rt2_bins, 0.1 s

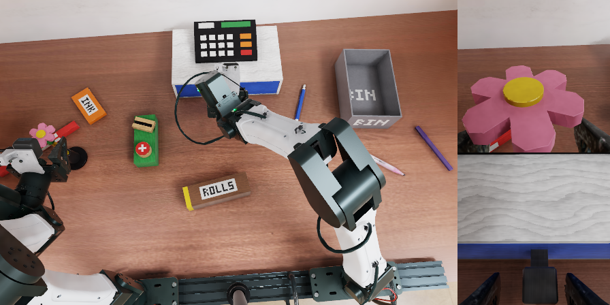R 487 10 57, 71 -1 -71, -2 -100 -1, 45. L 349 429 131, 98 -7 -20, -7 -100 -1, 55. Camera 72 30 786, 32 -2 -95, -7 -100 0

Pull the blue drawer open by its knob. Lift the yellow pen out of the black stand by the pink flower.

0 129 128 128 129 127 128 139 129 128 128 129 127 127 113
